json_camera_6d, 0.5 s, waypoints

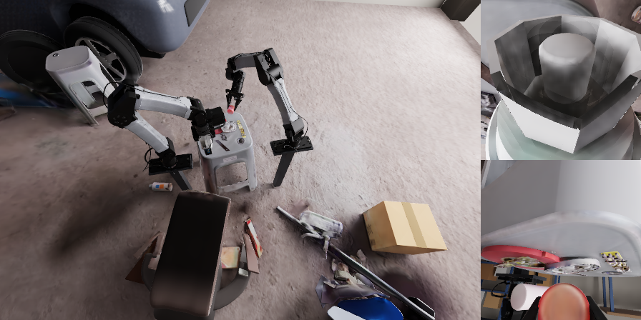R -49 -295 1066, -27 91 32, 95 31 -8, 36. L -178 -115 947, -9 22 97, -96 23 -14, 54. Camera 820, -1 -52 -86
{"right": {"position": [-0.049, -0.295, 1.066], "rotation": [0.170, -0.278, 0.945, 0.948, 0.307, -0.080], "gripper": 0.036}, "left": {"position": [-0.178, -0.115, 0.947], "rotation": [0.252, 0.949, -0.189, -0.964, 0.228, -0.139], "gripper": 0.054}}

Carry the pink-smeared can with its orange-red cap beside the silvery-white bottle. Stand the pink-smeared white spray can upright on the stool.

{"right": {"position": [-0.021, -0.341, 1.039], "rotation": [0.346, -0.512, 0.786, 0.927, 0.313, -0.205], "gripper": 0.000}, "left": {"position": [-0.146, -0.165, 0.932], "rotation": [0.447, 0.804, -0.392, -0.891, 0.437, -0.120], "gripper": 0.013}}
